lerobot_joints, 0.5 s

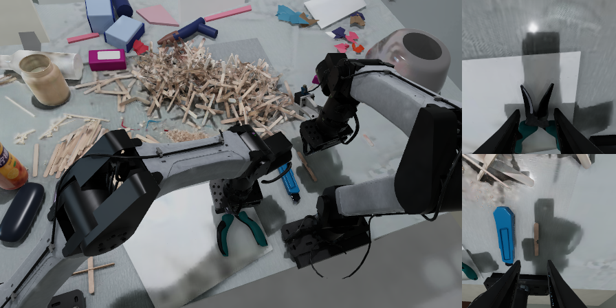R joints -13 72 44 -63 0 -18, 177 -349 77, -1 0 -100, 8 -100 0, 41. L joints -75 135 107 -63 0 -70, 117 -122 16, -1 2 -100, -8 -100 -2, 51. Camera -119 37 703, 46 -25 -85, -32 -94 11
{"right_j1.pos": -12.5, "right_j2.pos": 72.2, "right_j3.pos": 44.0, "right_j4.pos": -62.6, "right_j5.pos": 0.1, "right_j6.pos": -17.7, "right_grip.pos": 43, "left_j1.pos": -75.0, "left_j2.pos": 135.1, "left_j3.pos": 106.8, "left_j4.pos": -62.8, "left_j5.pos": 0.4, "left_j6.pos": -70.2, "left_grip.pos": 54}

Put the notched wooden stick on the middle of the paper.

{"right_j1.pos": -12.7, "right_j2.pos": 77.0, "right_j3.pos": 35.1, "right_j4.pos": -48.5, "right_j5.pos": 0.1, "right_j6.pos": -17.3, "right_grip.pos": 42, "left_j1.pos": -74.1, "left_j2.pos": 123.0, "left_j3.pos": 103.3, "left_j4.pos": -71.3, "left_j5.pos": 0.2, "left_j6.pos": -69.3, "left_grip.pos": 55}
